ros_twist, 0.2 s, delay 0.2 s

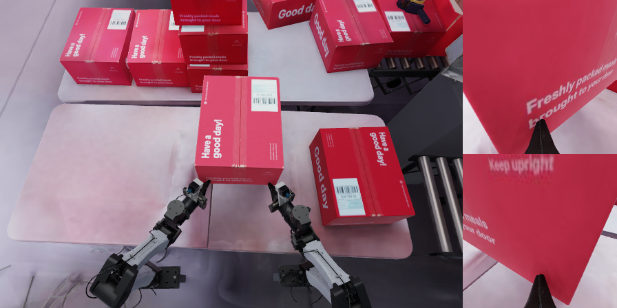R 324 -165 214, 87 48 -13, 48 -88 -2, 0. L 335 81 224, 79 -61 -10, -61 -79 0, 0. Camera -17 0 1248, 42 -1 -91, -1 -100 1

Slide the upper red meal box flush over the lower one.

right_twist: {linear: {x: 0.042, y: 0.003, z: -0.008}, angular: {x: 0.01, y: 0.02, z: 0.01}}
right_gripper: {position: 0.000}
left_twist: {linear: {x: 0.041, y: 0.003, z: -0.001}, angular: {x: 0.02, y: -0.01, z: 0.01}}
left_gripper: {position: 0.000}
